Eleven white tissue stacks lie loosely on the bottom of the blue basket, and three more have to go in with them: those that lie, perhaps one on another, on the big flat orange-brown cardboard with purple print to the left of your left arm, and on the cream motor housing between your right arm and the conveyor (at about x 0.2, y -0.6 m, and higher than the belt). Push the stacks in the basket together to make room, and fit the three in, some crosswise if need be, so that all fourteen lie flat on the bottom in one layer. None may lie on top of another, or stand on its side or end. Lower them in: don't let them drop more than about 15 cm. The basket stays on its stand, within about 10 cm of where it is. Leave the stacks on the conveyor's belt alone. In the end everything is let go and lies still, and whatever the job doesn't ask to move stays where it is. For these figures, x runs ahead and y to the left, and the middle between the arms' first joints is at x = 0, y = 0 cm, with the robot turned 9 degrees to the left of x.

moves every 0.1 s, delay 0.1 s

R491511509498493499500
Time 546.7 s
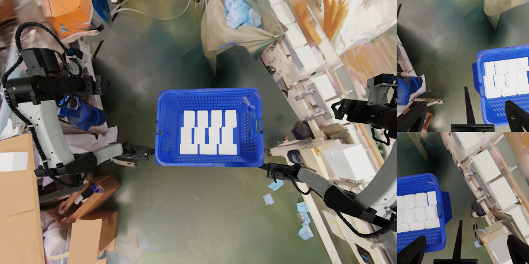C582 R623649289505589546599501487094 L387648319507589546599499487094

R482522518495487498500
R465541528492477497500
R455552536491470495500
R447558533491467493500
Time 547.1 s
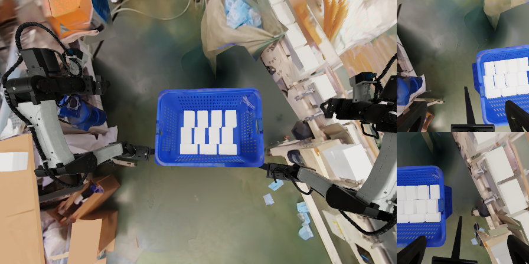C582 R615658293498592539600501503094 L387648319507589546599499487094

R445557530493466492500
R444557522495466491500
R444558515495466491500
R443559505495465491500
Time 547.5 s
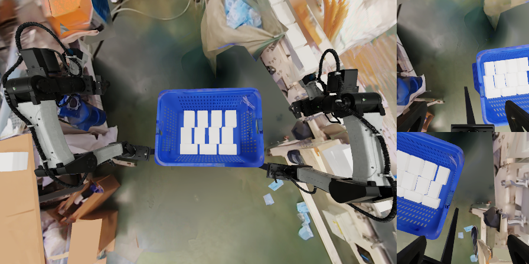C582 R595678299490597524592499539094 L387648319507589546599499487094

R443559499495465491500
R445561489496465491500
R447561483496465491500
R453564475496466491500
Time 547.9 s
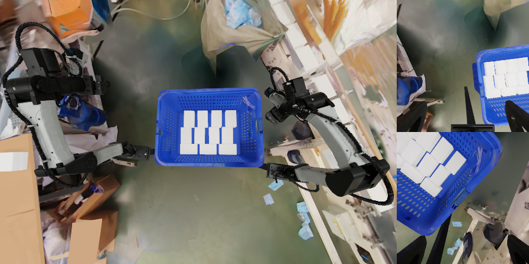C582 R576698295491599511571498571094 L387648319507589546599499487094

R458565471496466491500
R466569467497468492500
R471571466498469492500
R478574467499471493500
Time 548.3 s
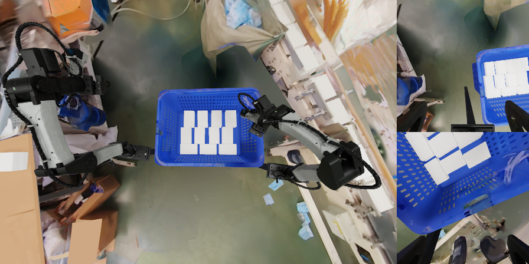C582 R563720283497600501541501591094 L387648319507589546599499487094

R482576469499473494500
R488579474500477495500
R491581478501479496500
R494584485503484498500
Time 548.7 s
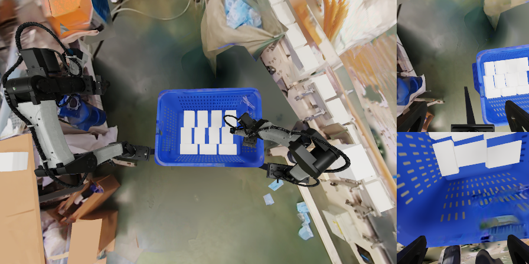C582 R558745270505600495515504599094 L387648319507589546599499487094

R496585491503487499500
R497586499504491501500
R497587504505494502500
R493586511506496503500
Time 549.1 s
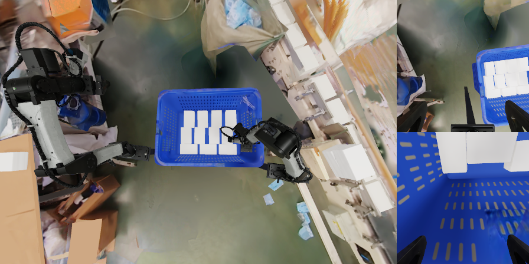C582 R561774263511599492504508600094 L387648319507589546599499487094

R490586515507497505500
R491577515507498504500
R496568511505498503500
R498541508504498501500
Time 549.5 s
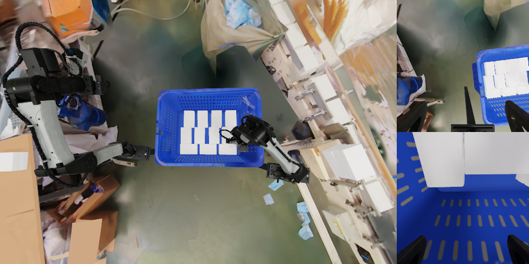C582 R560802264508600495502505600094 L387648319507589546599499487094

R499519505503498500500
R501504503
R502502502
R504502501
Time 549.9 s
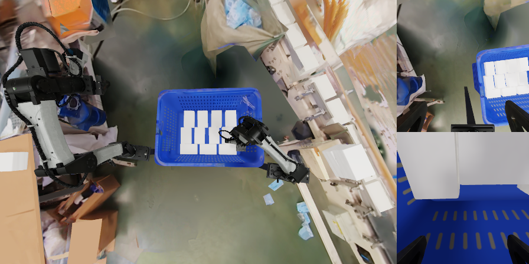C582 R558809266506600498501502600094 L387648319507589546599499487094

R505502500
R505502499
R505502497
R505502496
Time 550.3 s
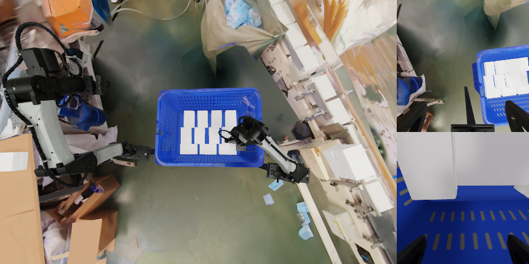C582 R558809267506600500500500600094 L387648319507589546599499487094

R505502496
R505501496
R504500496
R502500497
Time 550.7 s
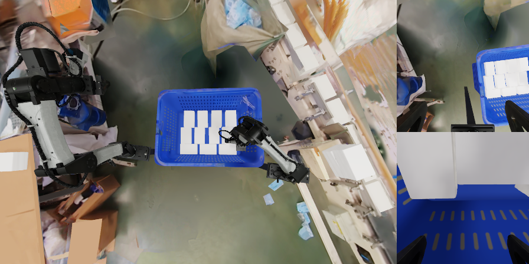C582 R559809267507600500500500600094 L387648319507589546599499487094

R503500497
R502500497
R502500498
hold
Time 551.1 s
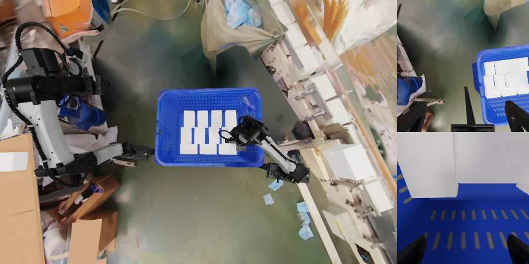C582 R559809266507600499500501600094 L387648319507589546599499487094

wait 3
R501503499
R503505499499501499500
R503506500
R502507501
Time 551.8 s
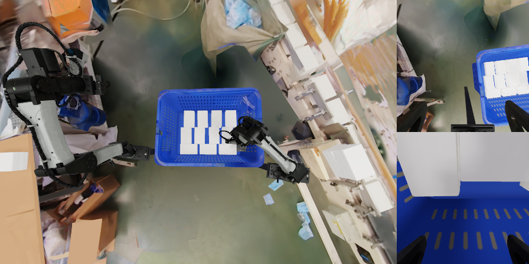C582 R560810265508600498500502600094 L387648319507589546599499487094

R502507502500501499500
R503506502
R503506502501501498500
R504506502
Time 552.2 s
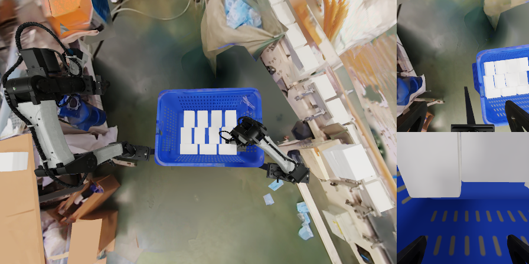C582 R561812265509600497500503600094 L387648319507589546599499487094

R504507503501501498500
R504507502
R504507503500501498500
R504506503
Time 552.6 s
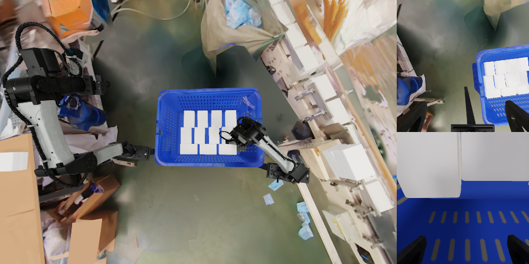C582 R562815265511599497500503600094 L387648319507589546599499487094

R504506503501501497500
R505506502501501497500
R505506501500501497500
R506507500
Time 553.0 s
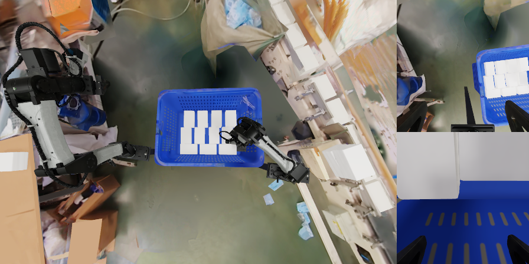C582 R563817265513599498500502600094 L387648319507589546599499487094

R506507501500501498500
R505506501
R505506502501502497500
R505506502501502497500
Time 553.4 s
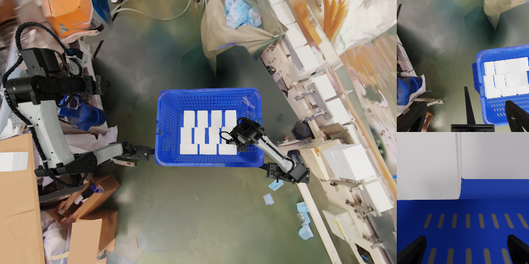C582 R564819265515599497500503600094 L387648319507589546599499487094

R504506502501502497500
R505506501500502497500
R506507500500502497500
R506506501500502498500
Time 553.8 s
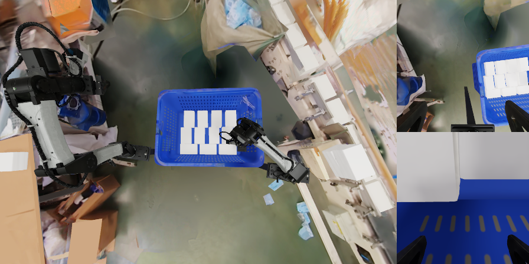C582 R565822265517599497500503600094 L387648319507589546599499487094

R506506500500502498500
R506506501500502497500
R505506502501502497500
R504507502501502498500
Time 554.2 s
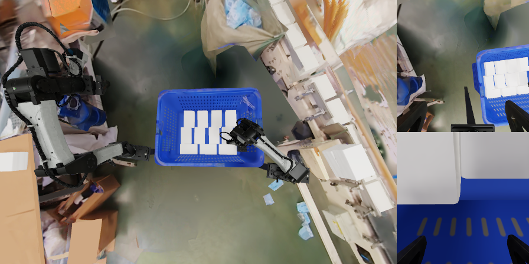C582 R566824265518598497501503600094 L387648319507589546599499487094

R504507501
R504506501
R503507501
R503507501
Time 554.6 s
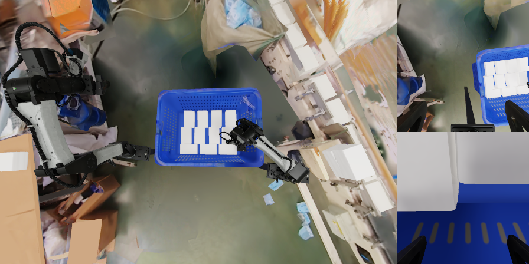C582 R566826265519598498500502600094 L387648319507589546599499487094

R503507500
R503507500
R503507500500503498500
R503506499500503498500
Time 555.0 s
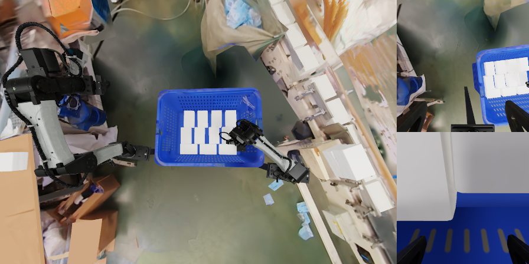C582 R565829266518598498500502600094 L387648319507589546599499487094

R503506499
R503506499
R503506499
R503506498
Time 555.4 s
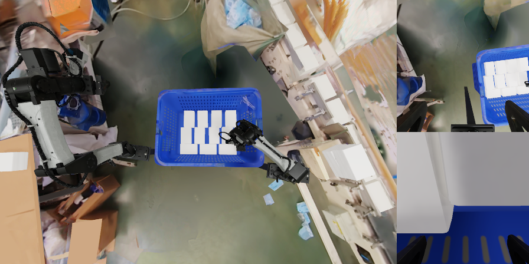C582 R565831266518598498501502600094 L387648319507589546599499487094

R503507498
R503506498
R503506498
R503507498500502499500
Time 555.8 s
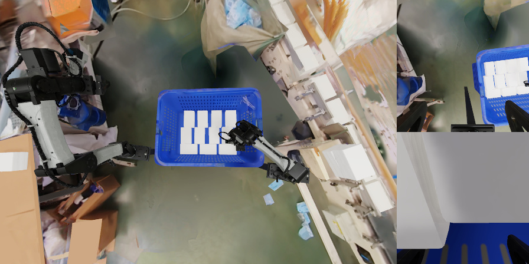C582 R565833266518598498501502600094 L387648319507589546599499487094

R504506497
R504503497
R504501497
R505501497
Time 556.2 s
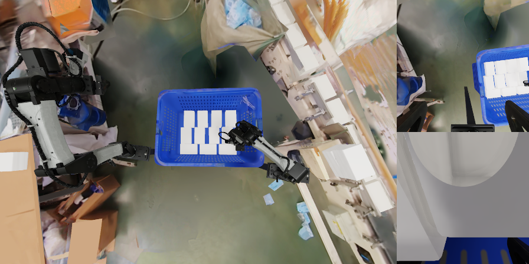C582 R564835266518598498501502600094 L387648319507589546599499487094

R505501497
R504501497
R504501496
R504501497
R504501497
R505501497
R505501496
R505501496
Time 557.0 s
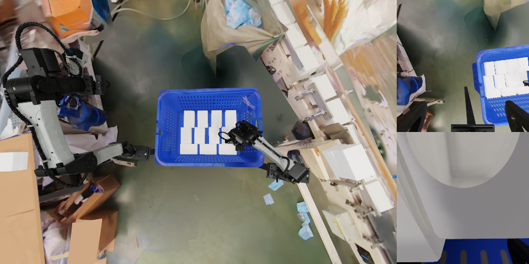C582 R564835267518598498502501600094 L387648319507589546599499487094

R504501497
R502501498
R502500498
R493494506501500501500
R484488514502500503500
R471485519504500508500
R458481525505500513500
R444479528506499520500
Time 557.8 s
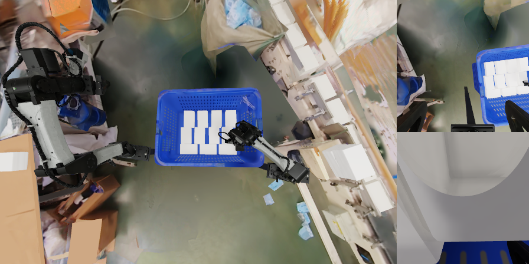C582 R564835267518598499503501600094 L387648319507589546599499487094

R431478532507498527500
R417478535508497533500
R407476538509495538500
R396473540510494544500
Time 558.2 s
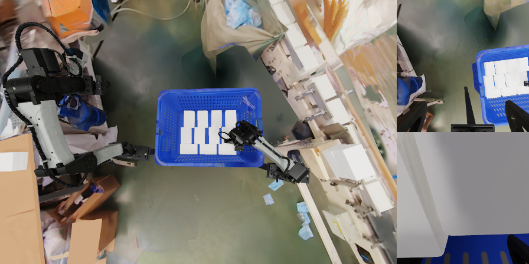C582 R561834266510599498505501600094 L387648319507589546599499487094

R388469541511493548500
R383466543512492551500
R384464542512492551500
R398465539511492544500
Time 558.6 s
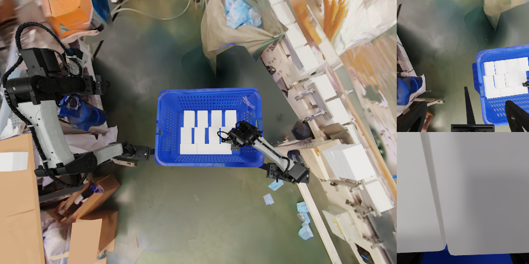C582 R549834268487599500505501600094 L387648319507589546599499487094

R411466536511493537500
R420466536512493531500
R423466535512492529500
R425467535512492528500
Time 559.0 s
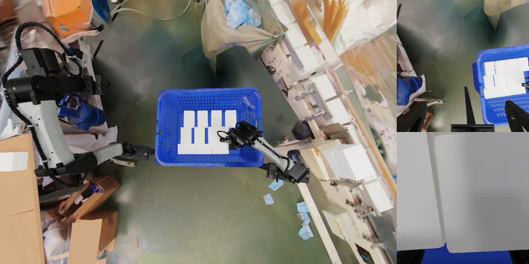C582 R543834268476597500505501600094 L387648319507589546599499487094

R427467535512492527500
R429467535512493527500
R435469534511494525500
R437469534511495524500
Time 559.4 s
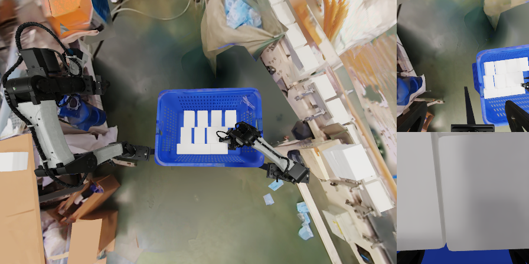C582 R541834268474597500503501600094 L387648319507589546599499487094

R438469534511495524500
R438469534511495524500
R439469534511495524500
R439469534511496524500
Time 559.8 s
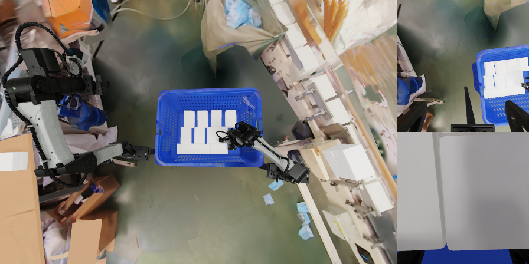C582 R541834268473596499503501600094 L387648319507589546599499487094

R439469534511496524500
R455474528509497517500
R471479522507498511500
R497486512503499500500
R523494501500500490500
R524466500499500486500
